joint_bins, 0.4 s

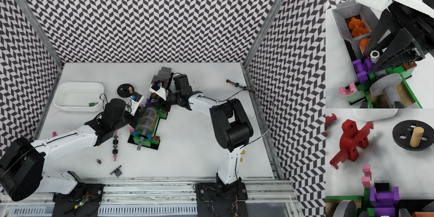R joints 23 111 70 -2 -43 -32, 397 -7 101, 21 84 -51, 97 -25 -2, 26. L joints -39 80 41 9 0 1, 322 44 146, 66 -56 -49, -64 -76 0, 22. Camera -119 -39 880, 52 -1 -85, -1 -100 1

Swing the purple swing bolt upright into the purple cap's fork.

114 106 128 96 116 112 63 128 128 128 128 128 128 53
